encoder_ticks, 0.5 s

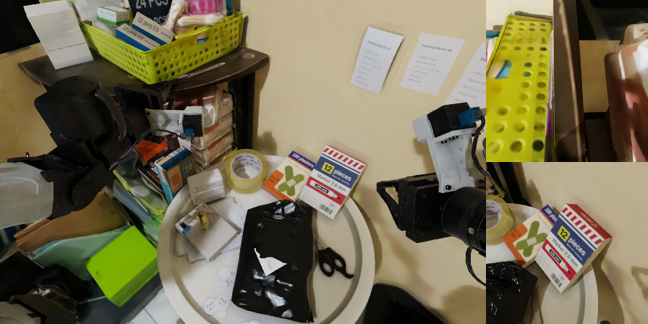R joints 44 42 47 -44 23 17, 218 -188 236, 78 23 -58, 28 -96 0, 44. L joints -17 70 34 33 -1 90, 388 198 265, 96 -27 -4, -4 1 -100, 28. Camera -28 12 534, 68 7 -73, 9 -100 -1
2553,2524,2580,1550,2312,2243,44,1856,2841,2431,2429,2033,3068,28

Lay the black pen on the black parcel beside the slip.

2553,2524,2580,1550,2312,2243,44,1864,2843,2441,2436,2038,3070,28
